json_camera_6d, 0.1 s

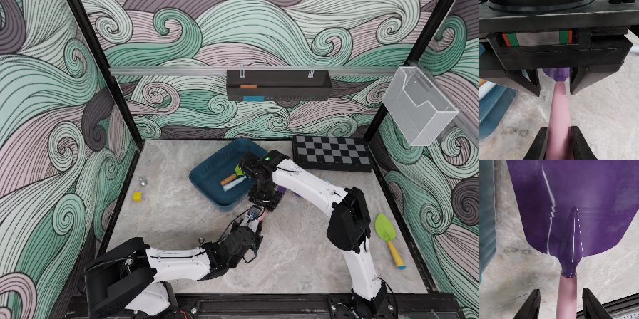R 84 169 853, 0 65 76, 87 38 -33, 44. L 57 213 819, 47 -33 82, 85 41 -32, 25. Camera 884, 0 -65 -76
{"right": {"position": [0.084, 0.169, 0.853], "rotation": [0.497, -0.656, 0.568, 0.868, 0.376, -0.325], "gripper": 0.044}, "left": {"position": [0.057, 0.213, 0.819], "rotation": [0.234, -0.847, -0.477, 0.854, 0.414, -0.316], "gripper": 0.025}}

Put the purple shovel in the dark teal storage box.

{"right": {"position": [0.087, 0.162, 0.847], "rotation": [0.497, -0.661, 0.563, 0.868, 0.380, -0.320], "gripper": 0.044}, "left": {"position": [0.057, 0.207, 0.816], "rotation": [0.197, -0.847, -0.494, 0.864, 0.388, -0.321], "gripper": 0.000}}
